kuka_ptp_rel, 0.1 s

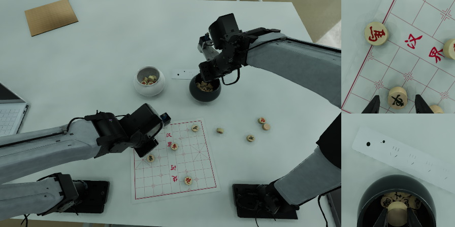R joints 23 111 86 -41 0 -1, 425 -132 101, 37 16 -91, 39 -92 -1, 25. L joints -52 87 44 -32 0 0, 177 81 32, 16 -20 -97, -79 -61 0, 45. Camera 58 -3 561, 40 1 -92, 2 -100 -1

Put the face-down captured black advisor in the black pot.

R: PTP_REL {A1 -0.01, A2 1.08, A3 0.01, A4 0.02, A5 0.01, A6 -0.01}
R: GRIP(13.7)
L: PTP_REL {A1 -0.23, A2 0.68, A3 -0.03, A4 -0.05, A5 -0.10, A6 -0.22}
L: GRIP(45.7)
